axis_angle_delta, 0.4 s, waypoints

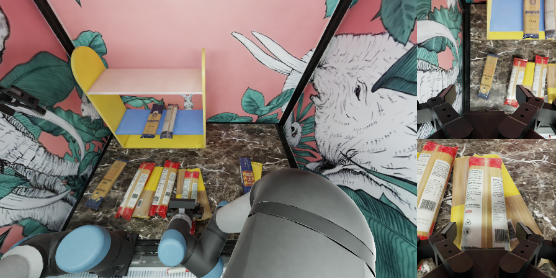R 189 39 59, 64 1 -77, 2 -100 1, 85. L 290 485 486, 26 1 -97, 6 -100 0, 85. Camera -27 -59 798, 63 3 -77, 6 -100 1

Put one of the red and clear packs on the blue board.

right position: 1.9 0.1 -2.2; rotation: 0.02 0.91 0.41 0.1; gripper: 8.5
left position: 0.0 0.0 0.0
